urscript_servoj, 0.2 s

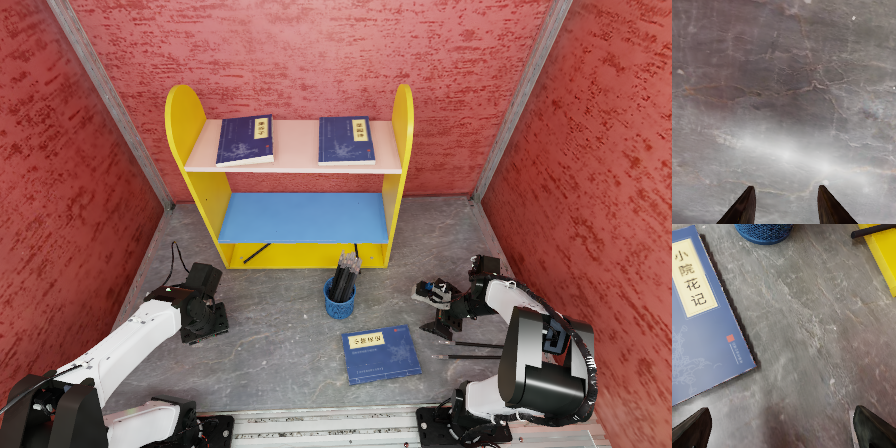R joints -17 82 40 -41 -39 -88, 251 -271 70, 27 57 -78, 94 -32 9, 93. L joints -12 69 40 -49 -7 -31, 218 281 75, 22 8 -97, 33 -94 -1, 41. Camera -125 -22 855, 66 -2 -75, -3 -100 0
servoj([-0.2894, 1.4387, 0.7044, -0.7242, -0.6795, -1.5327]) # right
rq_move(2) # right
servoj([-0.2105, 1.2094, 0.7029, -0.8616, -0.1287, -0.5353]) # left
rq_move(142) # left

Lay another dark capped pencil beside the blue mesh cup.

servoj([-0.3712, 1.5674, 0.8342, -0.9074, -0.5528, -1.7018]) # right
rq_move(0) # right
rq_move(140) # left
